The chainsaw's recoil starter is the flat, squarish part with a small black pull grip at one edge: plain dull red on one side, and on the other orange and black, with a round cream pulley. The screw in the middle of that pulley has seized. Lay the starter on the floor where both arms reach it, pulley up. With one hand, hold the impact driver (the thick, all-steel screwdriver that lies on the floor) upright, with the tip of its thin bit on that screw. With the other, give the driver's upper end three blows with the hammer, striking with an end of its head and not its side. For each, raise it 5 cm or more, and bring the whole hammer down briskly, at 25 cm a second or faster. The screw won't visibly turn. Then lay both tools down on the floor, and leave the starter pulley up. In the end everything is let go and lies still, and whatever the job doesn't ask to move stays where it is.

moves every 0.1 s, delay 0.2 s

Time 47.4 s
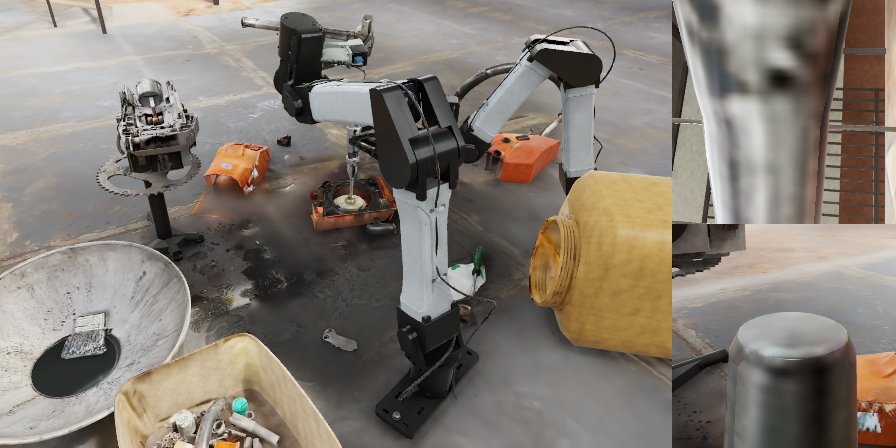C535 R511620500401501513513499599031 L492563500515481597497598520021

L498505502
L498505502
L498505502
L498505502
L498505502
L498505502
L498505502
L493536510493499499490
L488606523479499496490
L488605522479499496490
L489663524468500493490
L494624514476500495490
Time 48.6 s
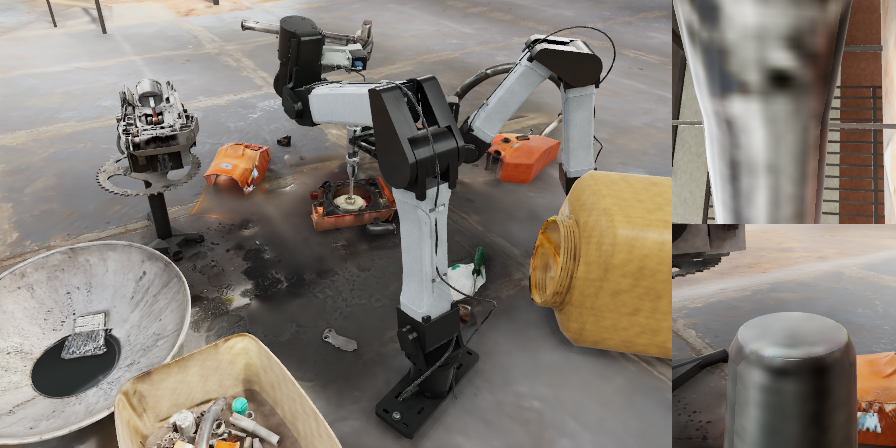C535 R511620500401501513513499599031 L491571502515486598497599515021

L502610505478501496490
L506568500486502500490
L507566500487503501490
L507566500487503501490
L507566500487503501490
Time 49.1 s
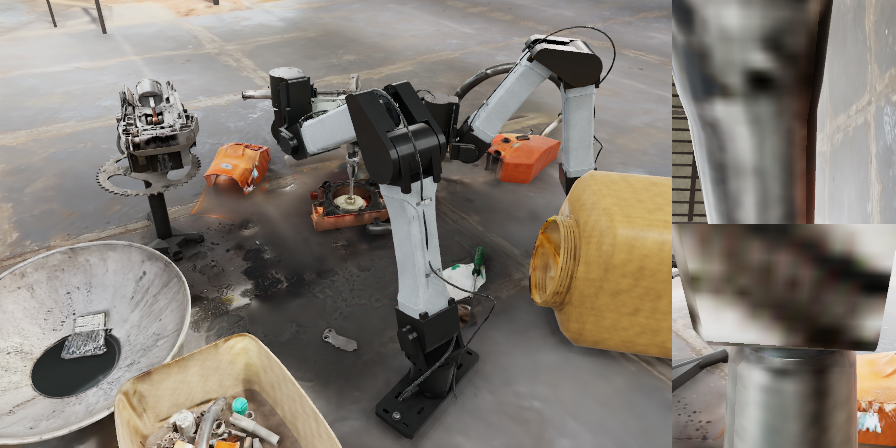C535 R511620501401501513513499599031 L488598506512503599505600497022

L507566500487503501490
L506566500487503501490
L506565500487503501490
L507565500487503501490
L506565500487503501490
L506565500487503501490
L506565500487503501490
L507565500487503501490
L507565500487503501490
L506565500487503501490
L506565500487503501490
L507565500487503501490
L500500500500500500490
hold
L500503500
L500503500
L502467497506500502490
L508400486519501506490
L514366477526502508490
L514377476524502507490
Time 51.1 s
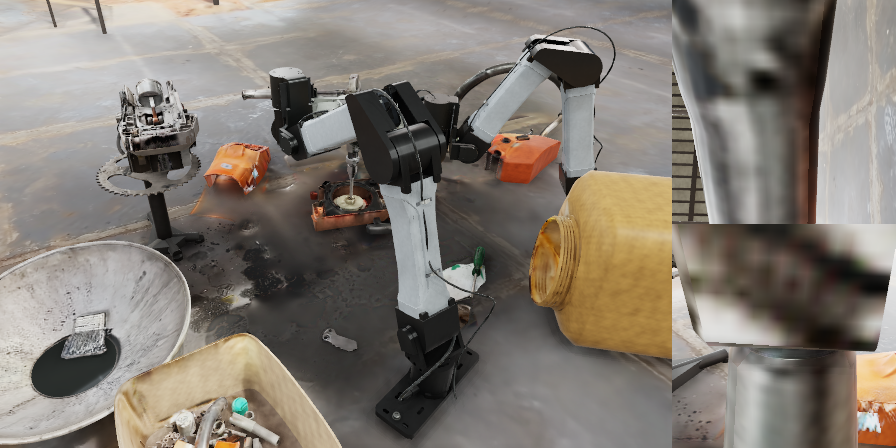C535 R511620501401501513513499599031 L488597506512502599505600497022

L515404477519502505490
L512442483511503502490
L507470491505502499490
L505479494504502498490
L504479494504502498490
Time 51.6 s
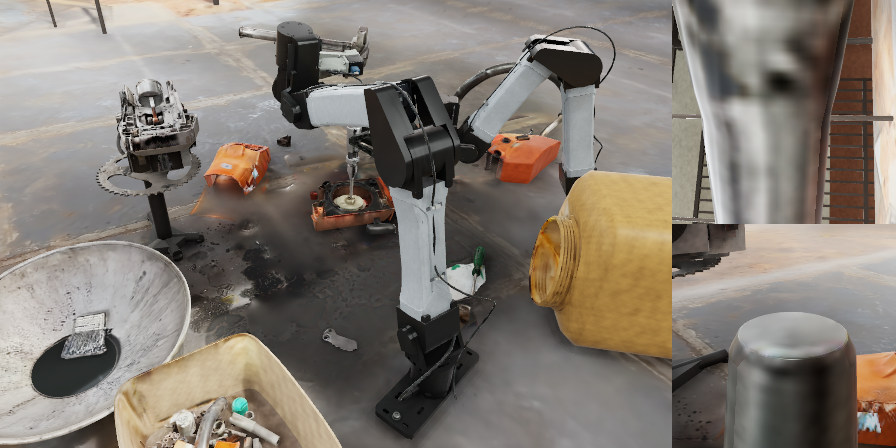C535 R511620501401501513513499599031 L490569503513485598496599516021

L504479494504502499490
L505480494504502501490
L505482495504501502490
L504487495503501502490
L502491496
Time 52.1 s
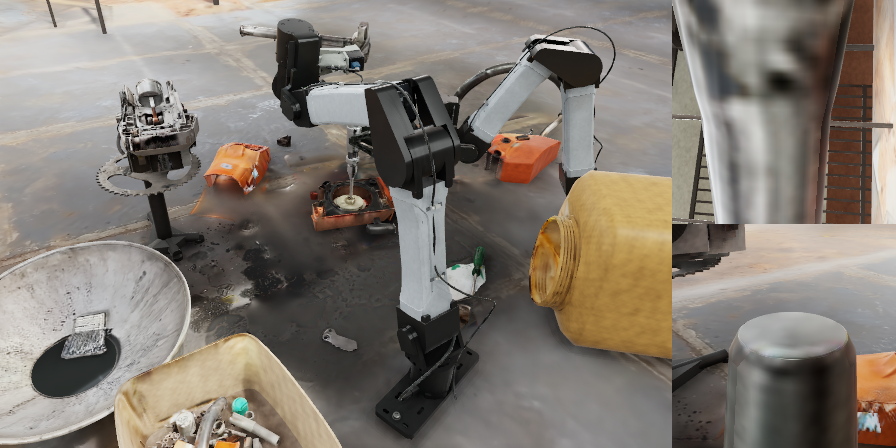C535 R511620501401501513513499599031 L491567502514483598499598517021

L501494498
L500497499
hold
hold
hold
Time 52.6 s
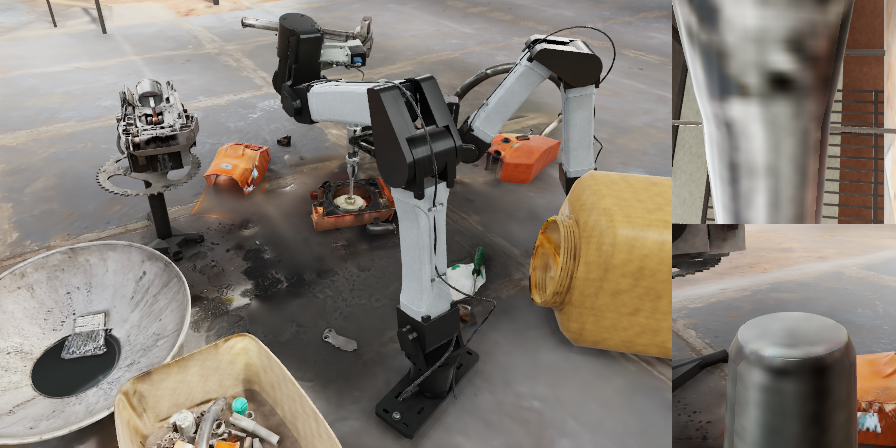C535 R511620501401501513513499599031 L492564501516481597498598519021

L495532509493499499490
L490602521480499497490
L490601521480498497490
L489663523468499494490
L491639518473499494490
L495604511480500495490
L501591504482500497490
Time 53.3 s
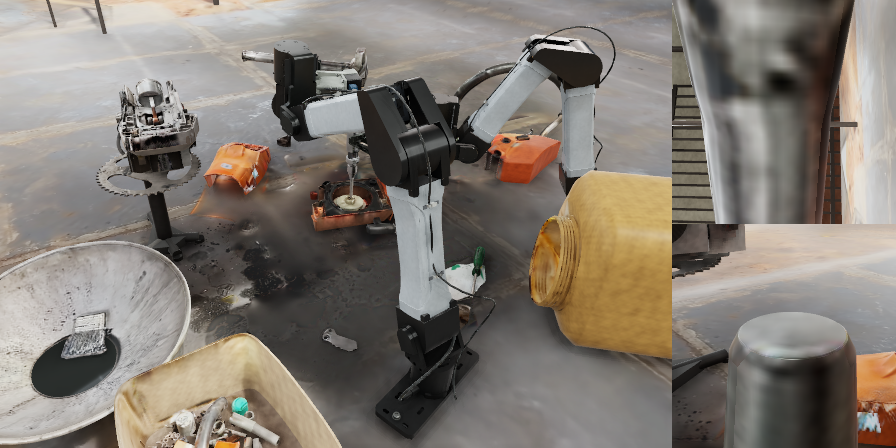C535 R511620501401501513513499599031 L490586505514496599499600504021

L503572502486501500490
L503571502486501500490
L503570502486501500490
L503570502486501500490
L503570502486501500490
L503570502486501500490
L503569502487501500490
L503568501487501500490
L503568501487501501490
L503567502487501501490
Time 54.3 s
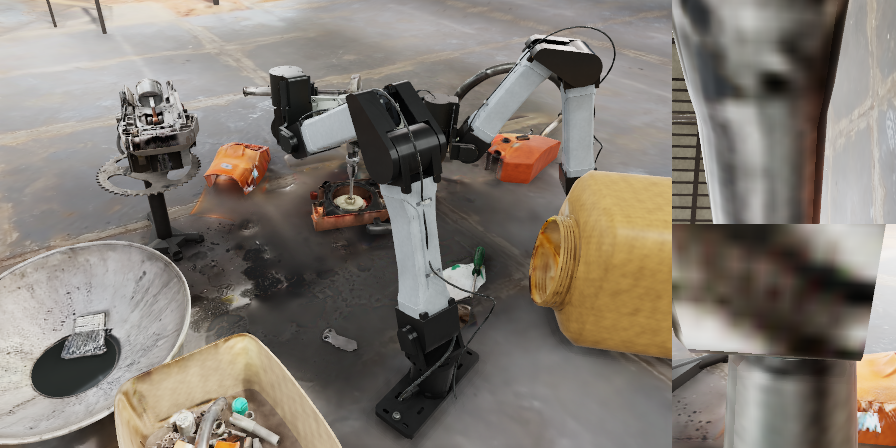C535 R511620501401501513513500599031 L489597506514503599504600497021

L503567502487501501490
L504567502487502501490
L504567502487502501490
L503567502487501501490
L504567502487502501490
L503567502487502501490
L503567502487501501490
L500500500500500500490
hold
L500503500
L500503500
L499496496
L499488492
L497484480493498499490
L496480470489496499490
R501498501 L497480462487496500490
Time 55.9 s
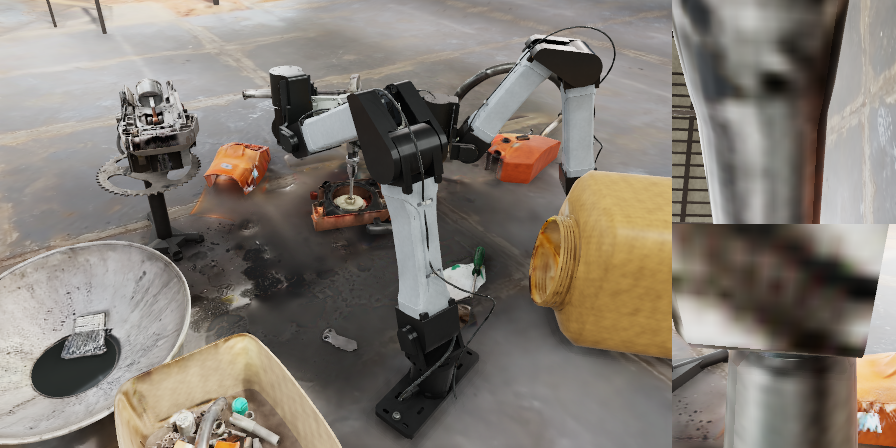C535 R511620500401501512512499599031 L488598505512506599507599493021

R501495502 L495480461487495502490
R501480502 L493481463488494503490
R501465502 L491474466490494504490
R502463502498501503490 L492462477498496505490
R504454502498502503490 L493461478498496505490
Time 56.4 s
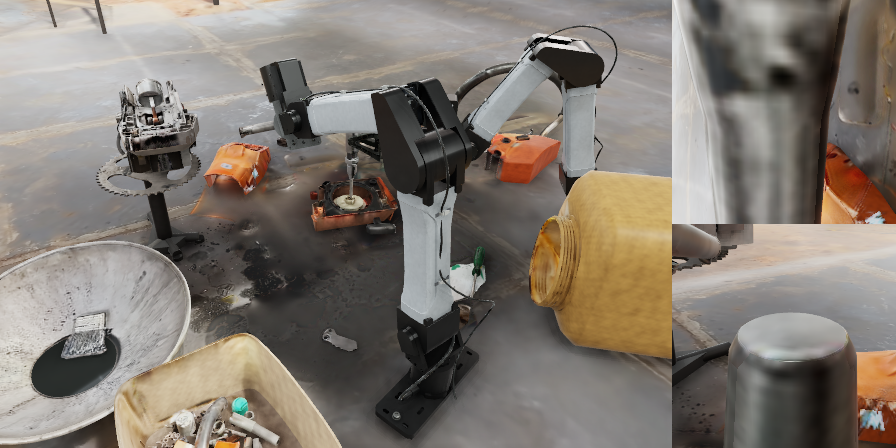C535 R511620500401505511511497599032 L488607490506540591520589459021

R505445503497502502490 L495468475494495503490
R511446504496503498490 L495479470490494501490
R515448505495504496490 L492483471490493501490
R519450507494505494490 L491488473489492501490
R520452509494506494490 L491492474489492500490
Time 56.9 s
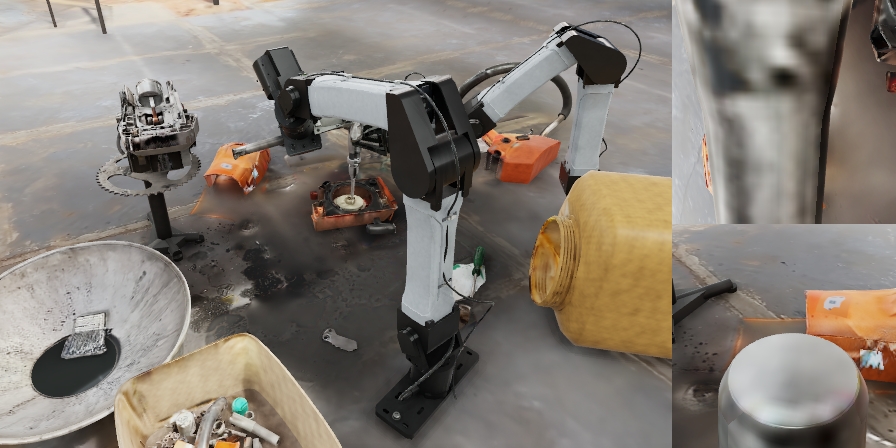C535 R513621499404527511511498599032 L486610477500562578527576440021

R521456511494506494490 L492497477489492499490
R522460512495506494490 L491503479488492499490
R524465513496507493490 L491511481487491498490
R525470513497507492490 L491518483486491497490
R526478515497507491490 L491526486485491495490
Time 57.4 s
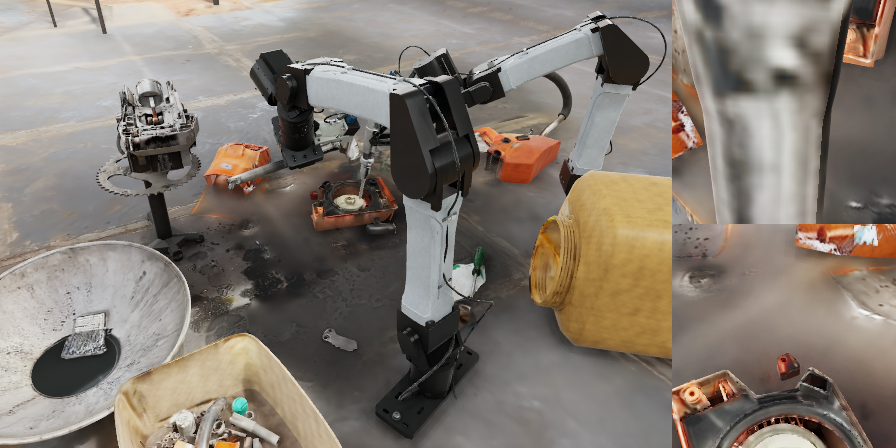C535 R524622500419557510515504599032 L485617464494582557536555425021

R526484517498507490490 L491530487485490494490
R525493518499507489490 L492531489486490495490
R523500520501507489490 L494531490486489495490
R521507523502508488490 L496534489486489494490
R520514525503508487490 L497539488485488493490
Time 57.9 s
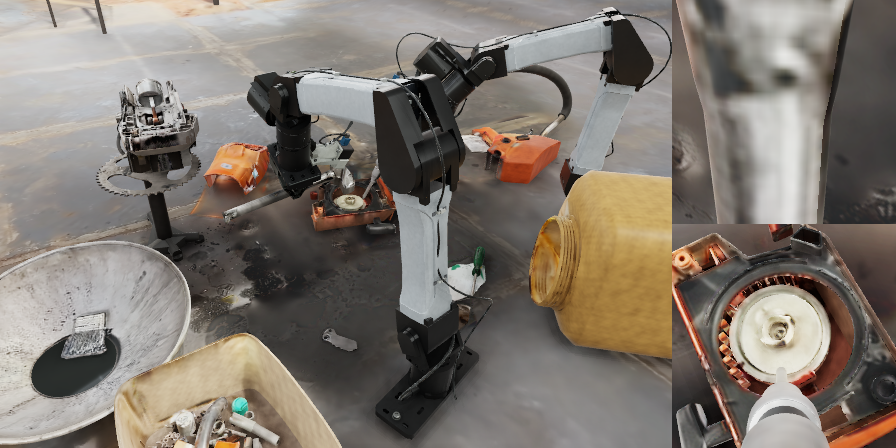C535 R538626500439579503518510598030 L483630455493594534545533417021

R520522527505508485490 L499542489485489493490
R520528529506508484490 L502544488484489493490
R519534531507509483490 L504546488484490493490
R516536533508509483490 L506548487484490493490
R513535534508510484490 L507548487487491493490
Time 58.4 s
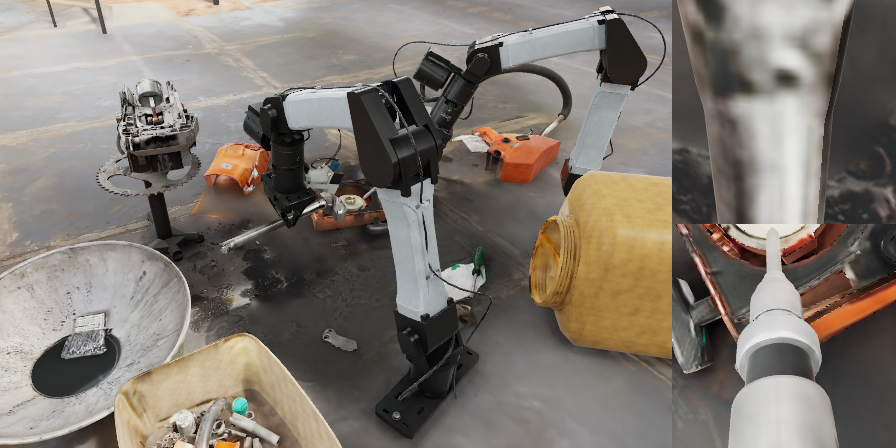C535 R550635499461592494520515597031 L480644450494599512555514417021

R512529534509510486490 L507548487490492494490
R510525535510511488490 L507544490494494495490
R508522534510511489490 L507540492496495495490
R505519530508510490490 L508531493497496495490
R503517527507509490490 L508524494497497495490
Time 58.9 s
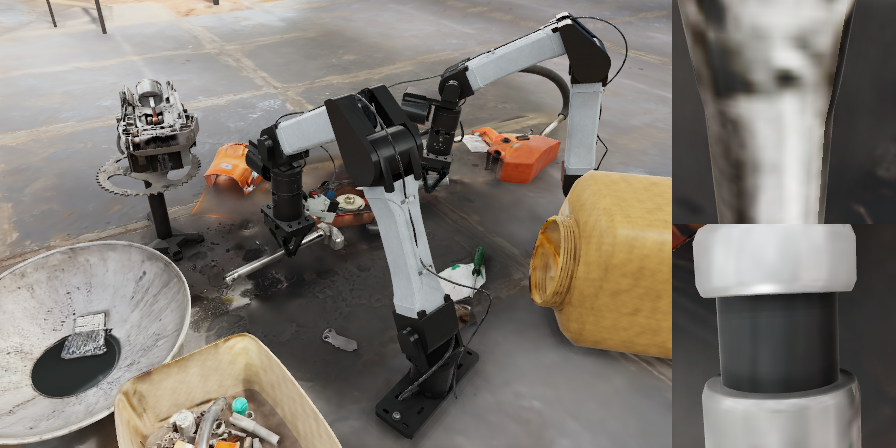C535 R559656502492599491524511596031 L480661448496600500560502420021

R494511523507508497490 L508517494498497496536
R486507522508507503490 L508513495498497496536
R482502521509507506490 L509511494498497495526
R484504520509507505490 L510511492497497495500
R485504520508507505533 L510504492497497495500
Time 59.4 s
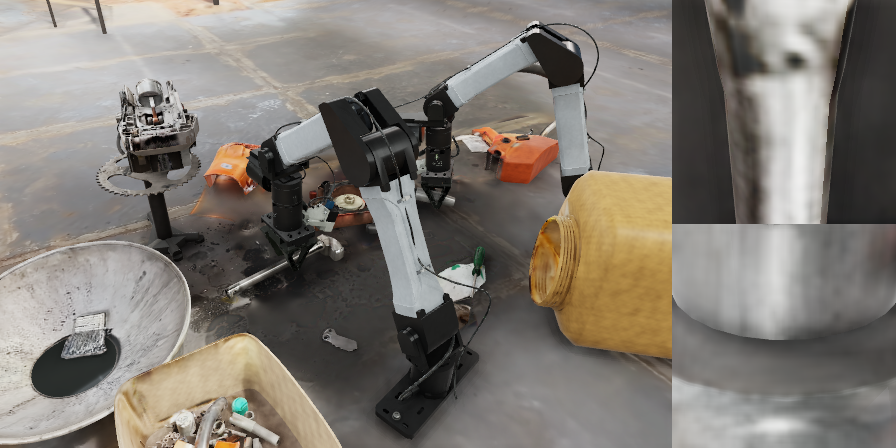C535 R565667504510599490528507596030 L480665448496600500560502420056

R486503519508507505533 L510496492497497495500
R487501518507507505525 L508481494498497496500
R487499515507506505500 L504466499500498497500
R487499513506505505500 L499453506503498500500
R487499513506505505500 L497463508505498501500
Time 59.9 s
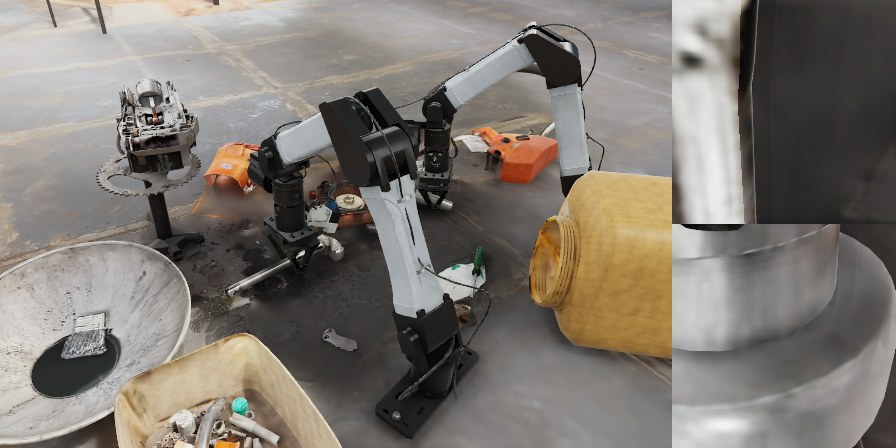C535 R565668506510599492530505595062 L482664445501600494561495421056

R486487513506505506500 L499470506504498501500
R486475513506505506500 L502475502
R485465514507505508500 L502482502
R479458515507504511500 L500487504503498499500
R471454516508503515500 L502493502
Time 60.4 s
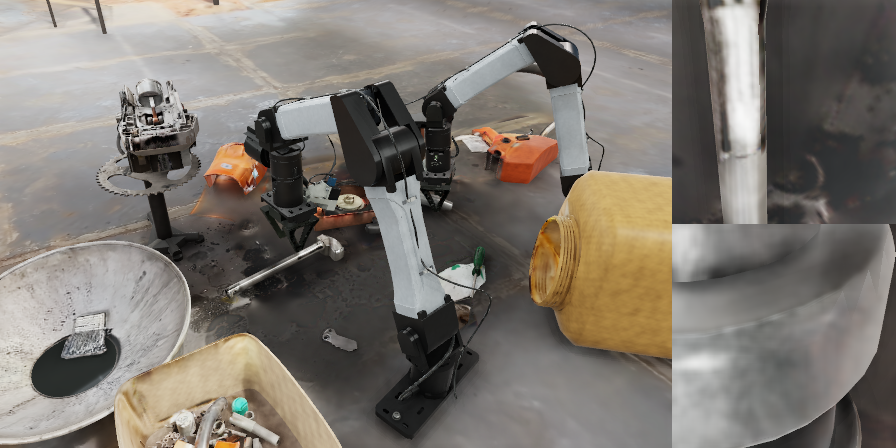C535 R567667505514599491531504595062 L482651446499600495561497421056

R467452517509503517500 L503495502
R468452516509503518500 L502495502
R468454516509503519500 L502495502
R469456515509502519500 L502496502
R470458515509502518500 L502497502
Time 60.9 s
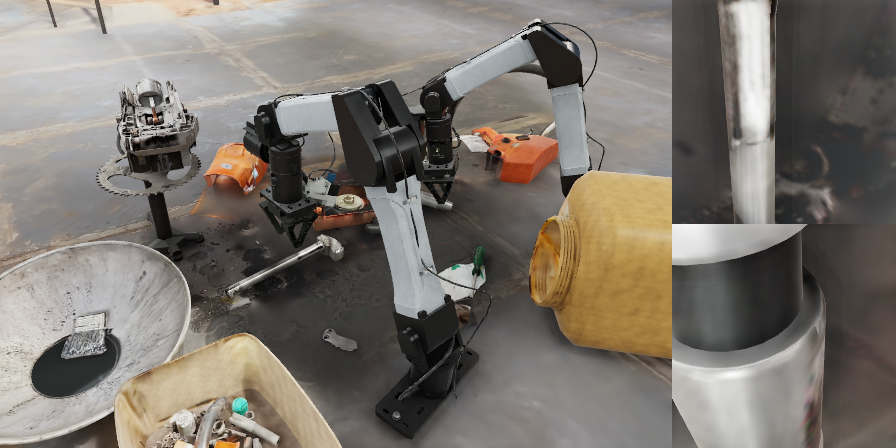C535 R569662506518598491532503595062 L481649446499600496561497421056

R471459514508502518500 L501498501
R471459514508502518500
R471458514508502518500
R471460514508502518500
R471463514508502518500
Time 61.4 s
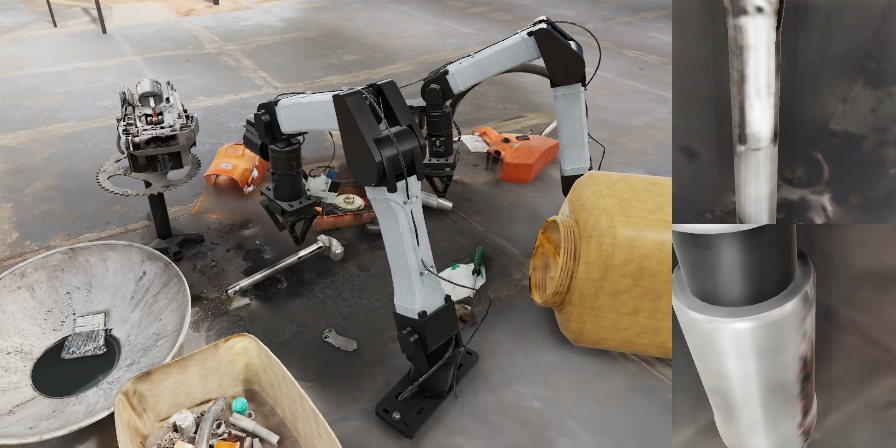C535 R568658506518598491532502595062 L482648447500600498562498422056

R472466513508502518500
R473467513508502518500
R473467513508502518500
R473467513508502518500
R477470511507502515500
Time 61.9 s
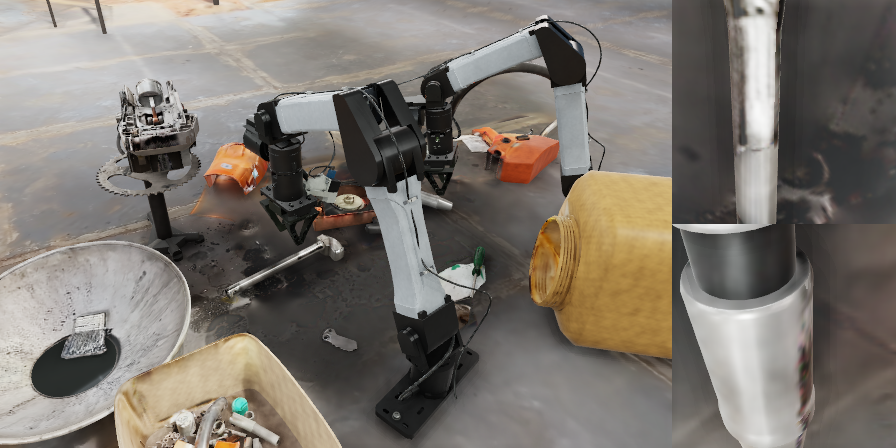C535 R567656506516598492532502595062 L482648447501600498562498422056

R486479508505502510500
R494491504503501505500
R498498502
hold
hold
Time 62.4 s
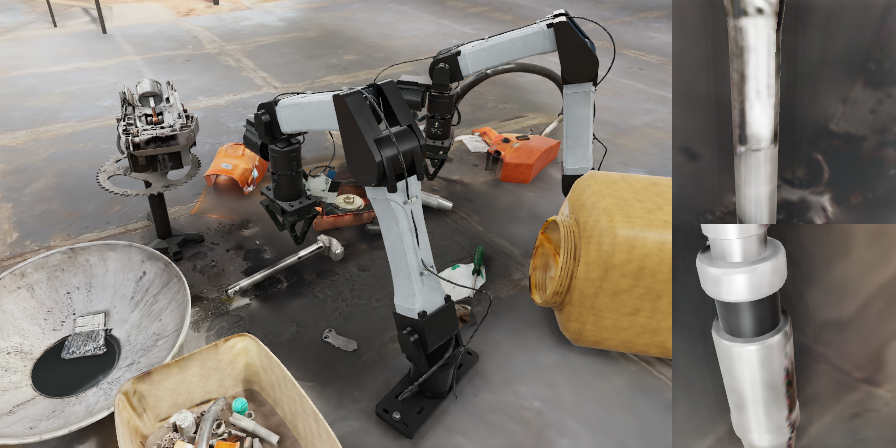C535 R561648509502600498534501594062 L482648447501600498562498422056

hold
R497507499501498503500
R494513498502497506500
R497525495502494507500
R501532493502493506500
R505531492501492503500
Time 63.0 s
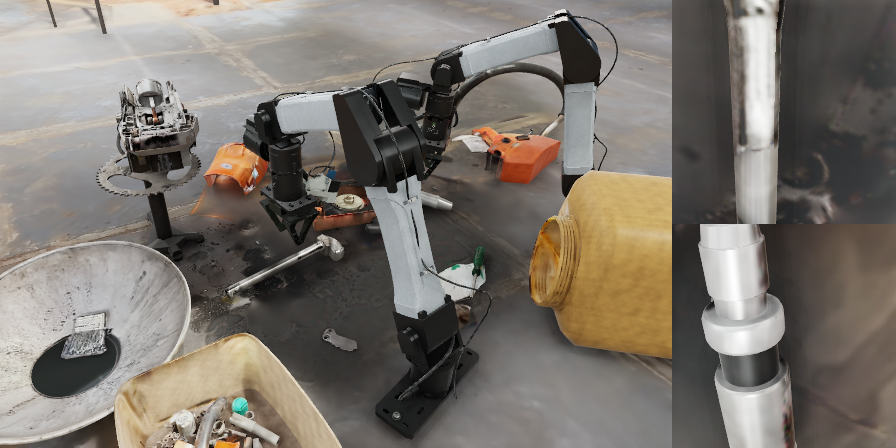C535 R557649511493600502534501594062 L482648447501600498562498422056

R507527491500493500500
R507523491499494498500
R506521491499495497500
R507521491498495497500
R507523491498495496500
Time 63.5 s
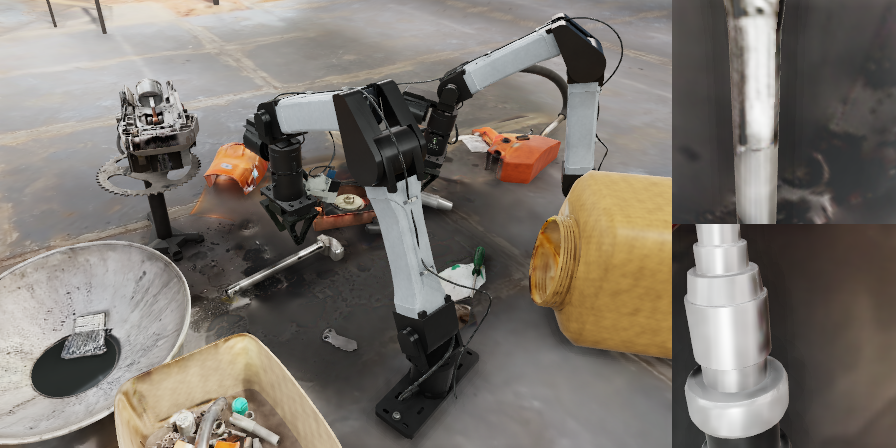C535 R555657511484599505531501595062 L482648447501600498562498422056

R509522491498495495500
R509523491497496494500
R510525490497496494500
R510528490497496493500
R511528490497496492500
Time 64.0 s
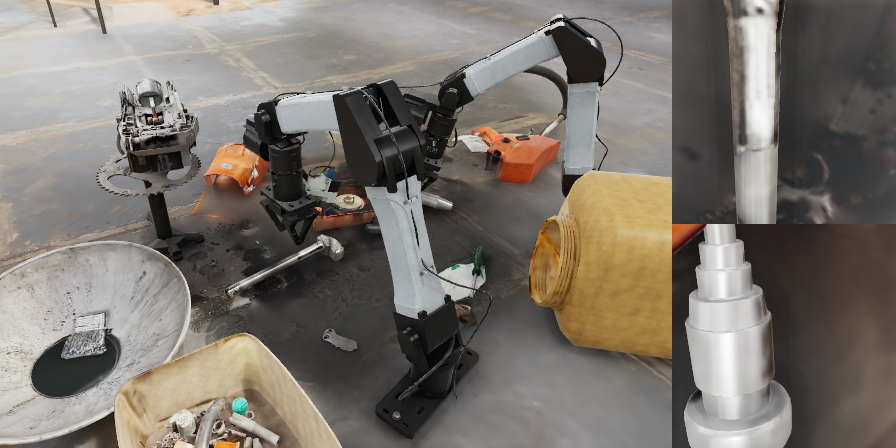C535 R553659512481598506530500595062 L482648447501600498562498422056

R512526490497496492500
R512523490497496493500
R511521490497496493500
R511521490497496493500
R511520490497496493500
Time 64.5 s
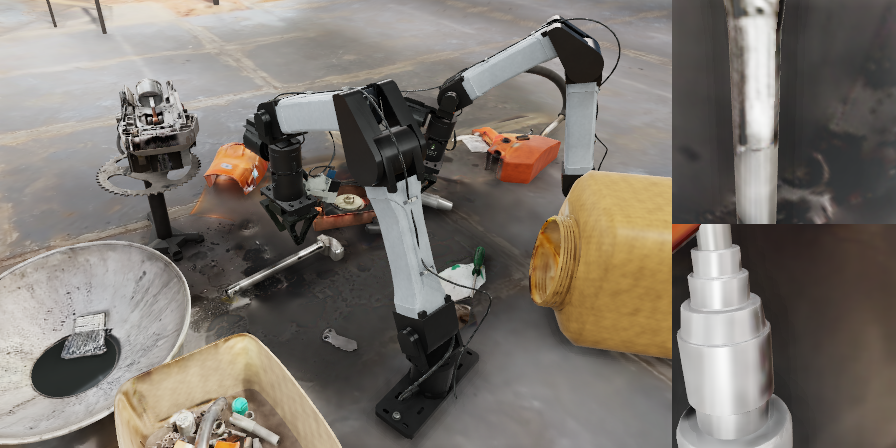C535 R553661512481598506530500595062 L482648447501600498562498422056

R510517491497497494500
R505510494498498497500
R502504497
R501501499
hold
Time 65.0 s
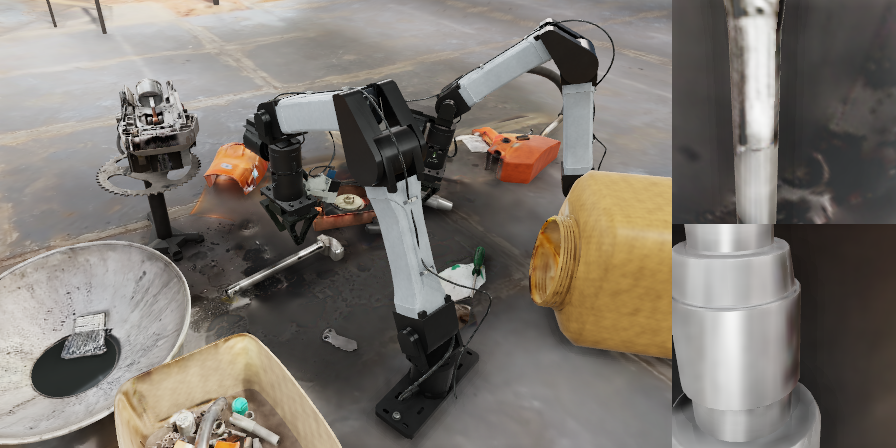C535 R556665510486599504527500596062 L482648447501600498562498422056

hold
R499502497500500500488
R498503494500500500488
R498503495500500500460
R499501498500501500460
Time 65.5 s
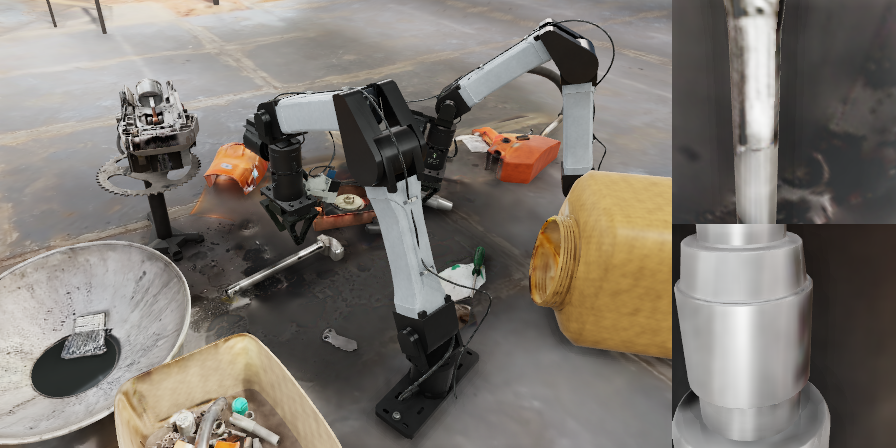C535 R556666509487599503526500597053 L482648447501600498562498422056

R500500501500502500469
R500500501500502500469
R500500501500502500469
R500494502
R500488502
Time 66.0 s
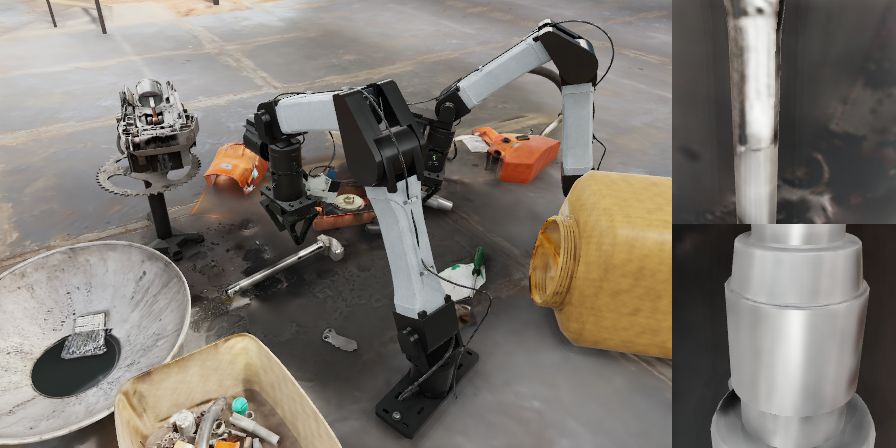C535 R556666508486599502525501597031 L482648447501600498562498422056

R500481502
R499474504
R501474512501506503490
R501475521503509506490
R506475527503512507490
R513475533504515507490
R514479528503513504490
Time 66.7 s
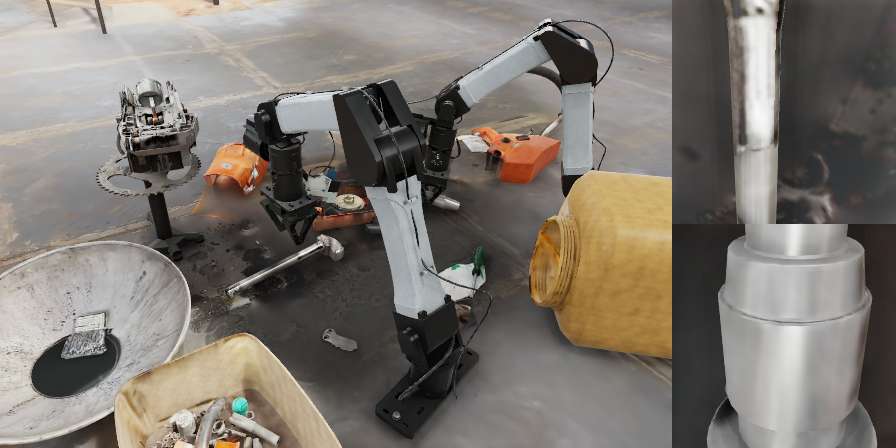C535 R560666508493600500528502596031 L482648447501600498562498422056

R510483523502511502490
R502491516500507498490
R497498511499504495490
R491501510499503496490
R486500512
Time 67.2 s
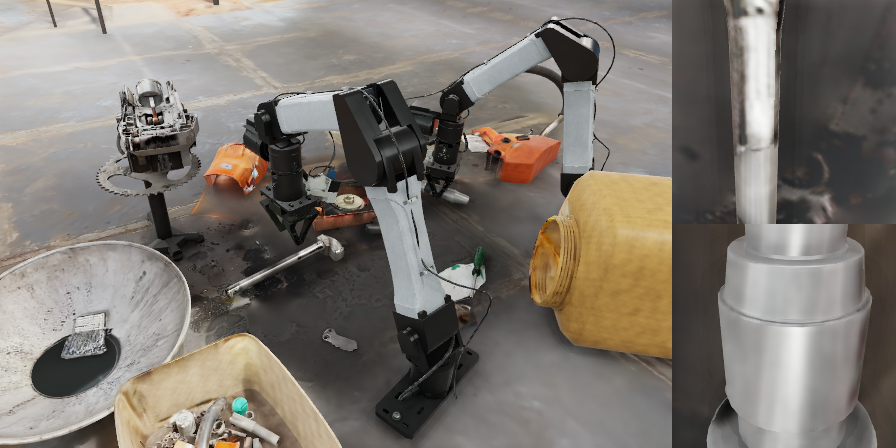C535 R568667515500600498540502592031 L482648447501600498562498422056

R487499511502502503490
R487499511503502503490
R487498511503502503531
R488498511503502503531
R489497511503502503525
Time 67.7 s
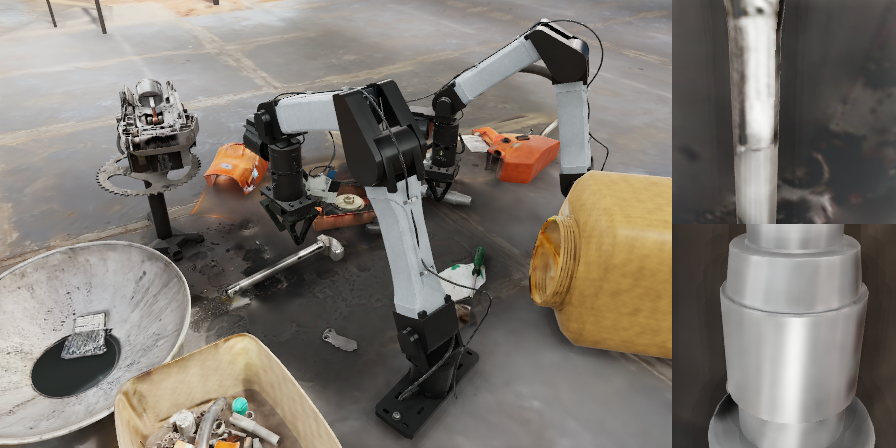C535 R569669515505600496541502591034 L482648447501600498562498422056

R493495509502502502500
R494496508502502502500
R495496506
R497496504
R498496502
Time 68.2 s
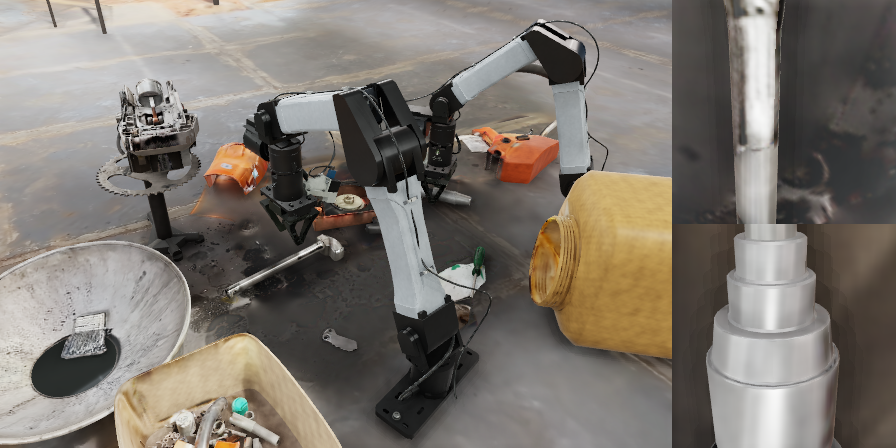C535 R566669517503600497542502591061 L482648447500600498562498422056

R499481501
R500466500
R499450501
R496437502502500504500
R494447503503500506500
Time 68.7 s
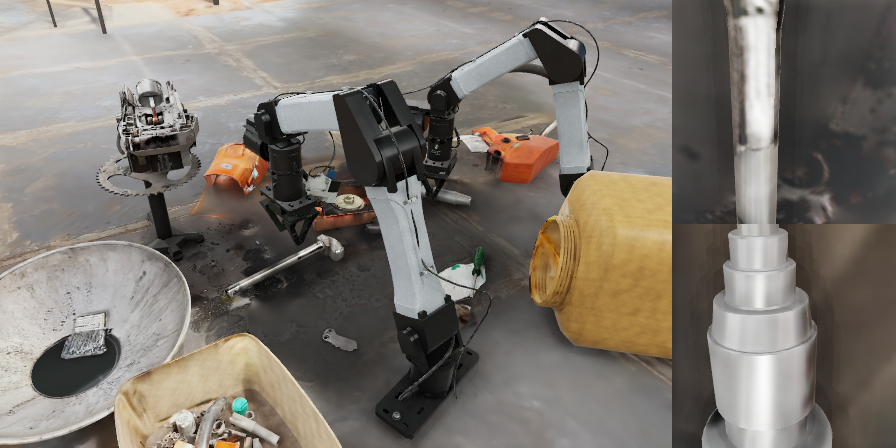C535 R566664517506600496542501591061 L482648447500600498562498422056

R494463503503500507500
R499481500502500503500
R502489498
R501489499
R501490498
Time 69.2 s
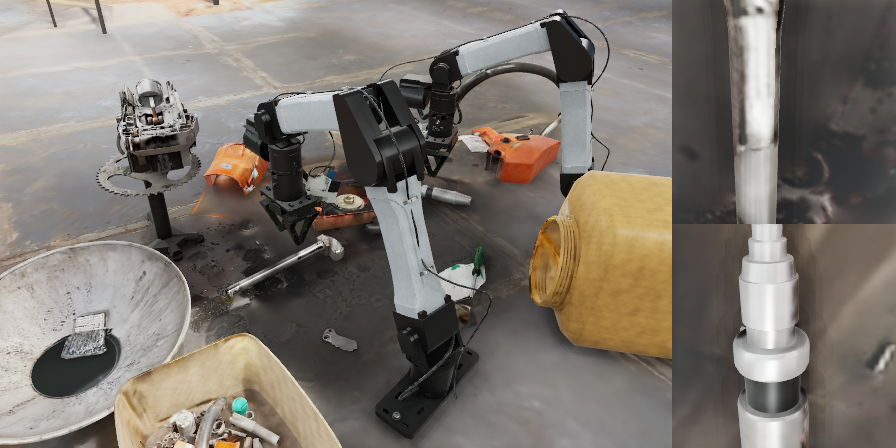C535 R565651518504600497543501590061 L482648447500600498562498422056

R501490498
R501490498
R500490499501499503500
R499492499
R500496499
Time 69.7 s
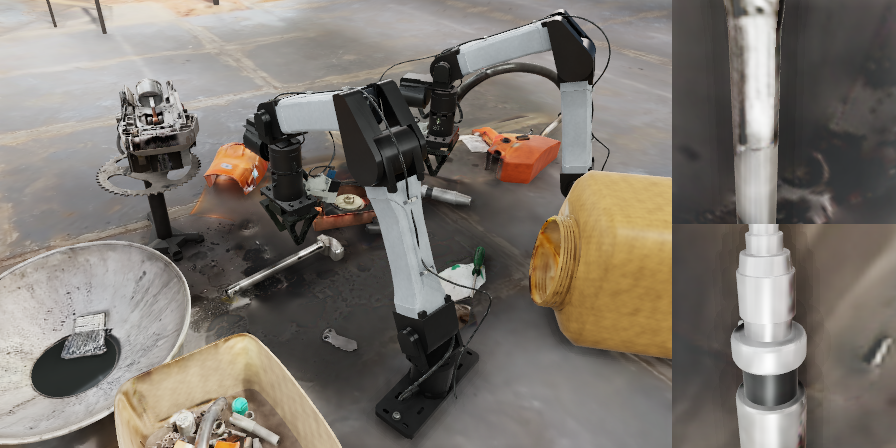C535 R565650518503600498543501590061 L482648447500600498562498422056

hold
hold
hold
hold
hold
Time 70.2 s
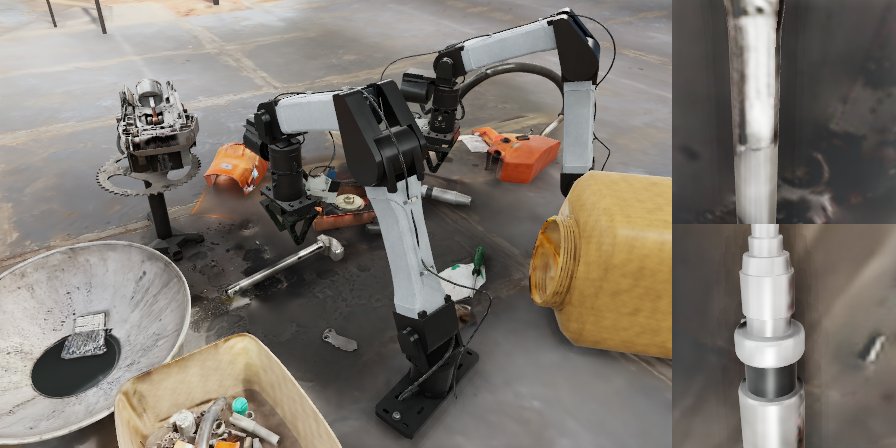C535 R565648518501600499543501590061 L482648447500600498562498422056

hold
hold
hold
hold
hold
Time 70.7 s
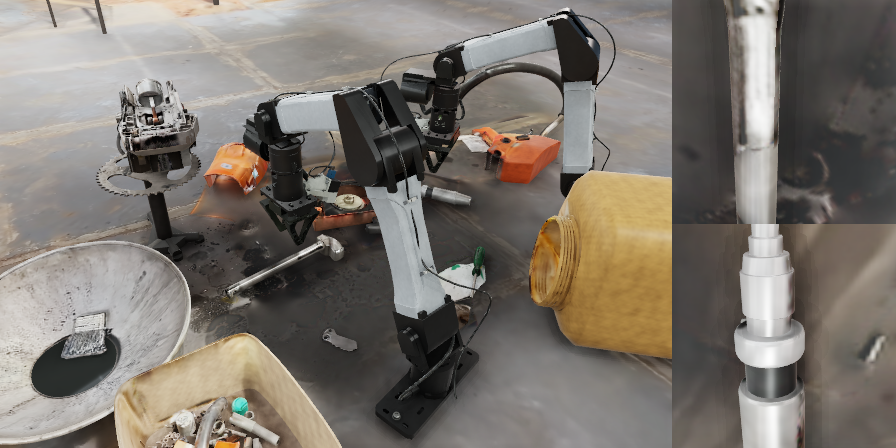C535 R565648518501600499543501590061 L482648447500600498562498422056

hold
hold
hold
hold
hold
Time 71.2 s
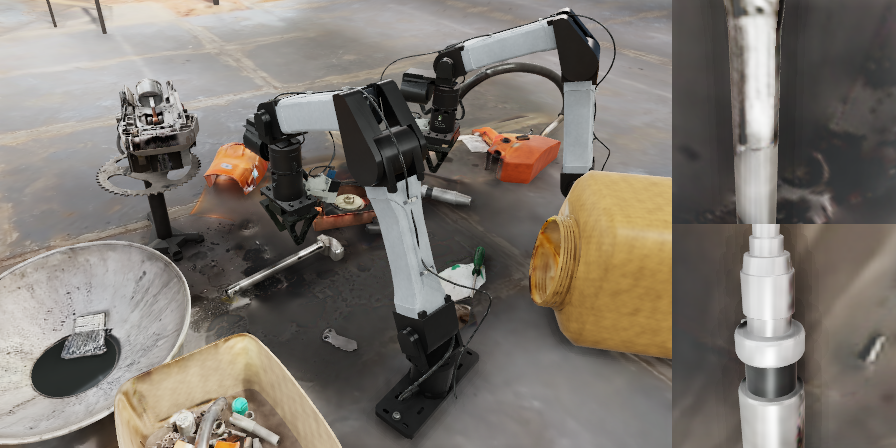C535 R565648518501600499542501591061 L482648447500600498562498422056

done
